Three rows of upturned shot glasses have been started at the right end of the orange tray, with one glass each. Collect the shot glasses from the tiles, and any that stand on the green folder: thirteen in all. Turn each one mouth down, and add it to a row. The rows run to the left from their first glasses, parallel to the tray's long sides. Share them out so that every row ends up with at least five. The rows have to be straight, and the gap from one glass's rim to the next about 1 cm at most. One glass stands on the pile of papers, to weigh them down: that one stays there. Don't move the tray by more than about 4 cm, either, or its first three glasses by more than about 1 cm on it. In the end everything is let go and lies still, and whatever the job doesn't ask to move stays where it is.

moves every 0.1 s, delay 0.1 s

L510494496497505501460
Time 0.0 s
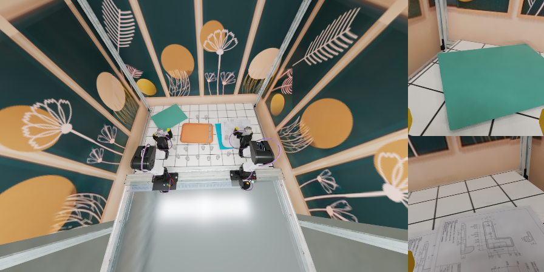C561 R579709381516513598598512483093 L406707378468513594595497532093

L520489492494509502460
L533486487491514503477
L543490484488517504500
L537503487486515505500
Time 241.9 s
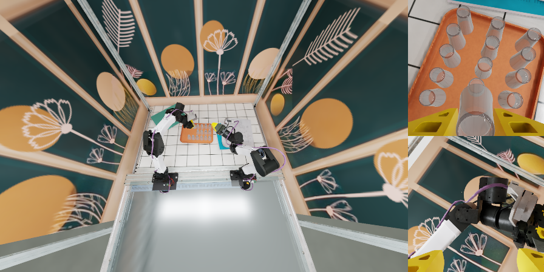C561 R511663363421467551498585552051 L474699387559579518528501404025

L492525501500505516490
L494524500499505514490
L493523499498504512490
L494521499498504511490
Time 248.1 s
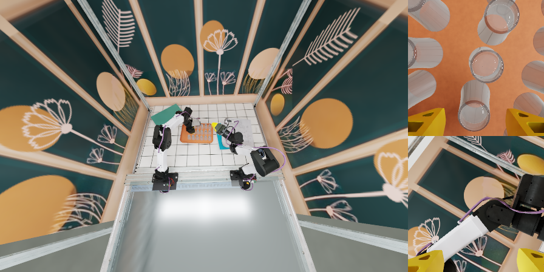C561 R512663363421466551498585552051 L473720389534594509518503402044

L461442519512489497500
L462454518511490498500
L469464514509493498500
L477467510509495498500
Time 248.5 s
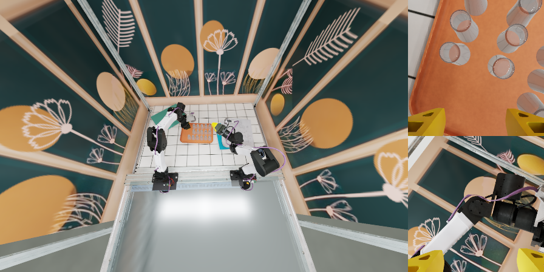C561 R512663363421466551498585552051 L462710393535592518529508405044

L481468509509496498500
L483467509510497498500
L486468508510498498500
L487469508510498498500
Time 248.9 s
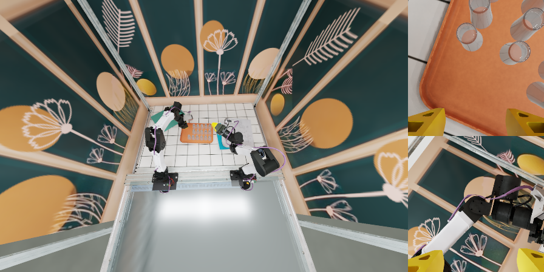C561 R512663363421466551498585552051 L457709395534592521533509406044

L488470507510499498500
L488470507510499498500
L488471507510499499500
L490472506509500499500
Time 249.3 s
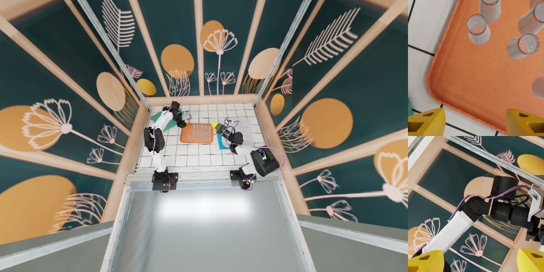C561 R512663363421466551498585552051 L454708396534592522536509407044

L494473505509501499500
L495473504509501499500
L496473504509501499500
L496473504509501499500
L496473504509501499500
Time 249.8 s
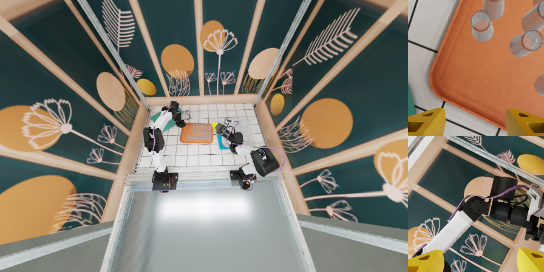C561 R512663363421466551498585552051 L453708397533591523537510407044

L497475504508501499500
L498482504506501499500
L500492504504501499500
L501499503
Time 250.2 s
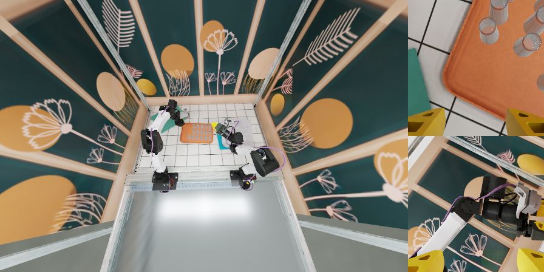C561 R512663363421466551498585552051 L452701397534590529536516408044

L501501503
L501501503
L501501503
L501501502
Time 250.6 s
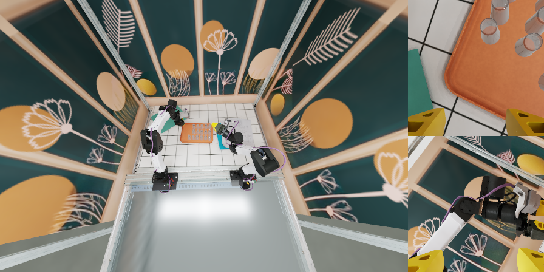C561 R512663363421466551498585552051 L452701397534589529536517408044

L501501501
L501502500
L501502499
L501502499
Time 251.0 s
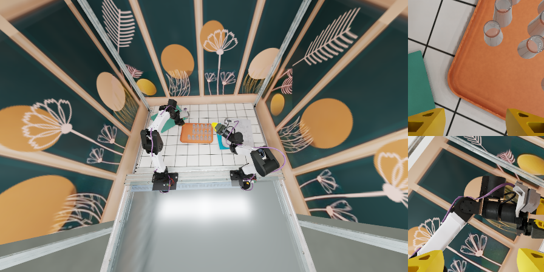C561 R512663363421466551498585552051 L452700398535589530536518408044

L501503498
L500503498
L500503498
L500502499
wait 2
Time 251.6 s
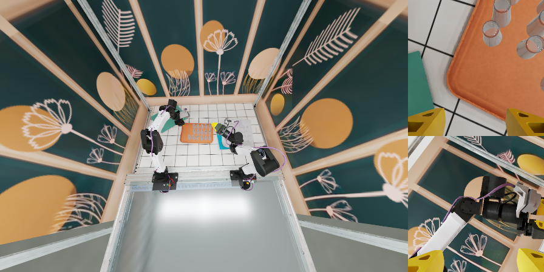C561 R512663363421466551498585552051 L452701398535589530536517408044

hold
hold
hold
hold
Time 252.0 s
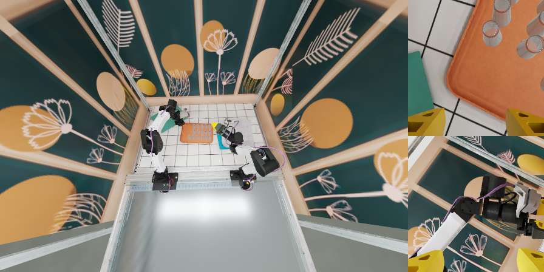C561 R512663363421466551498585552051 L452701398535589530536517408044

hold
hold
hold
hold
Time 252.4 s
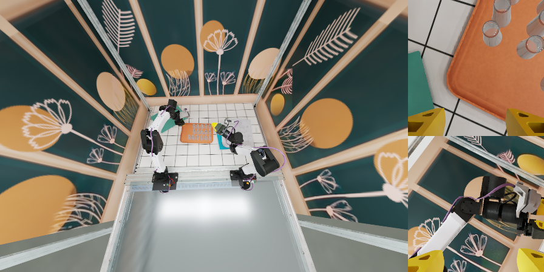C561 R512663363421466551498585552051 L452701398535589530536517408044

hold
hold
hold
hold
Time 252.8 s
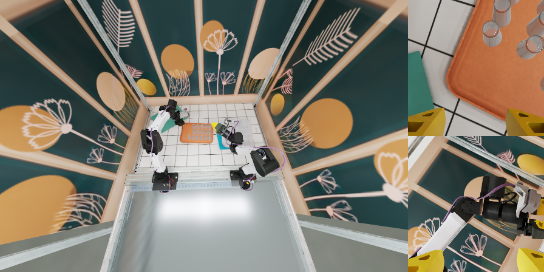C561 R512663363421466551498585552051 L452701398535589530536517408044

done
